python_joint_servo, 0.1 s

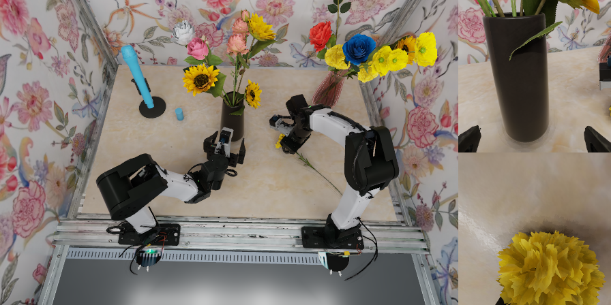R joints 19 105 69 -47 -4 -30, 331 -183 31, 9 9 -99, 75 -66 1, 41. L joints -56 93 26 55 -40 -6, 303 46 132, 95 -26 -15, -27 -96 -3, 93. Camera -157 45 907, 46 0 -89, 2 -100 1
right.servo_j([0.333, 1.840, 1.212, -0.825, -0.061, -0.519])
right.gripper.move(0.041)
left.servo_j([-0.984, 1.616, 0.455, 0.962, -0.702, -0.108])
left.gripper.move(0.093)

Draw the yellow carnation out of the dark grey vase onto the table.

right.servo_j([0.331, 1.794, 1.257, -0.962, -0.058, -0.539])
right.gripper.move(0.042)
left.servo_j([-0.967, 1.590, 0.458, 1.015, -0.745, -0.069])
